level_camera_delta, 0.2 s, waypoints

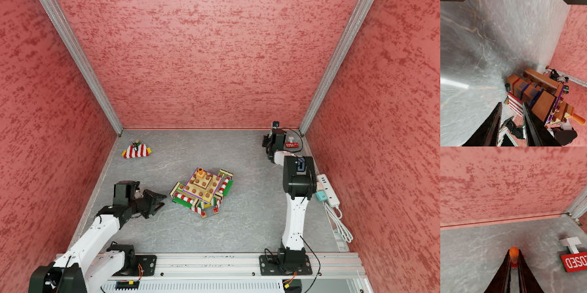R 296 817 749, 9 41 91, 99 1 -10, 10. L -240 811 356, 58 66 48, 31 -73 61, 33. Camera 893, 1 77 63, 100 -1 0

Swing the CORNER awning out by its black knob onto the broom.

R501502499499500500490 L510516498495500497499
